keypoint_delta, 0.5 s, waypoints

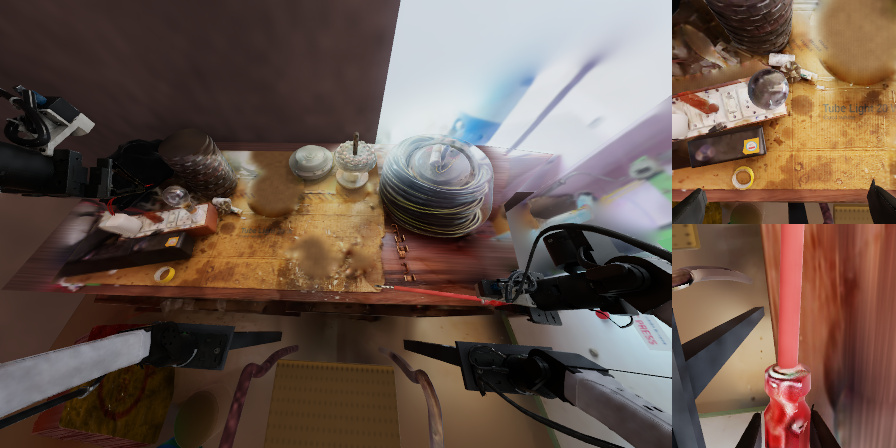R 383 502 62, -19 98 3, 13 0 99, 26. L -429 260 234, 1 89 46, 100 0 -4, 92. Camera 559, -2 87 49, 100 3 0

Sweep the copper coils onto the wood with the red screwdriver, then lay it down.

R500502500496498524489499472 L500500500
